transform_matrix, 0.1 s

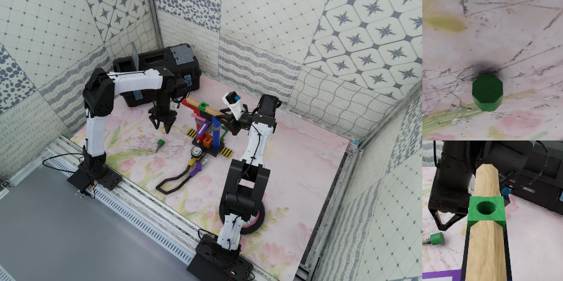R 373 -55 249, 1 95 -32, 100 -1 -1, 24. L 284 181 92, -34 -5 -94, 10 -99 1, 49. Camera -131 -339 964, 46 30 -84, 54 -84 0
right matrix: 0.013 1.000 0.007 0.373 0.316 -0.011 0.949 -0.055 0.949 -0.010 -0.316 0.249; gripper: 0.024
left matrix: 0.933 0.103 -0.345 0.284 0.091 -0.995 -0.050 0.181 -0.348 0.015 -0.937 0.092; gripper: 0.049

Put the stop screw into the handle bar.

right matrix: 0.012 1.000 0.007 0.373 0.317 -0.011 0.948 -0.055 0.948 -0.009 -0.317 0.249; gripper: 0.000
left matrix: 0.934 0.105 -0.342 0.275 0.098 -0.994 -0.038 0.181 -0.344 0.002 -0.939 0.066; gripper: 0.050
